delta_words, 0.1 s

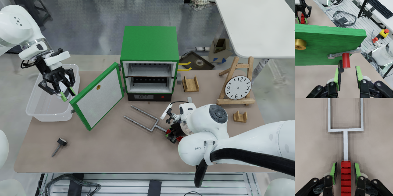R 102 847 363, -36 91 21, 52 1 85, 39. L -310 598 411, 47 66 -58, -57 -28 -77, 35. Camera 867, -1 83 56, 100 1 0

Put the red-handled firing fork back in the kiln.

R right 1 up 2 near 1 tipnear 2 tipright 3 open 1 L right 0 tipaway 0 open 1
